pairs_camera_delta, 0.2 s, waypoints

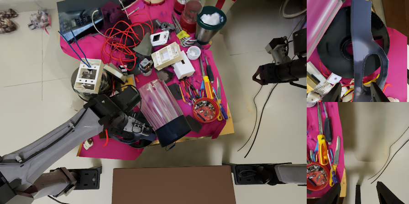R 416 -97 598, -4 0 100, 99 -10 4, 59. L -106 97 637, 10 33 94, -30 91 -29, 47. Camera 730, 1 -29 -96

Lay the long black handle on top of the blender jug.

R: position x=+0 y=+0 z=+0 rotation rx=-0.1 ry=+0.0 rz=+0.0 grip=+1 | L: position x=-4 y=+2 z=+5 rotation rx=+0.4 ry=-0.7 rz=+1.1 grip=+1
